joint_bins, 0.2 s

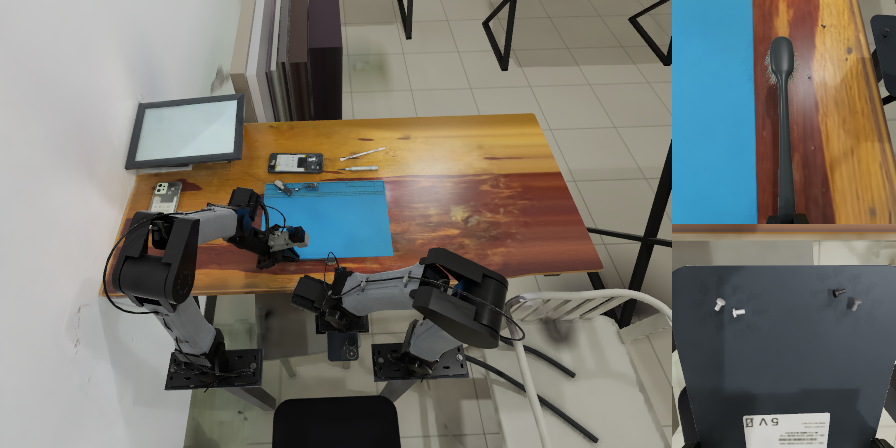R joints 66 82 31 -37 8 66, 99 -60 -5, 14 -2 -99, -1 -100 2, 73. L joints -13 99 47 -31 43 78, 255 54 39, -5 -70 -72, -100 7 1, 8. Camera -168 -43 890, 52 -1 -85, -4 -100 -1

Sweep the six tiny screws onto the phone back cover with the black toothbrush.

127 128 128 129 128 127 185 128 128 128 128 128 128 2
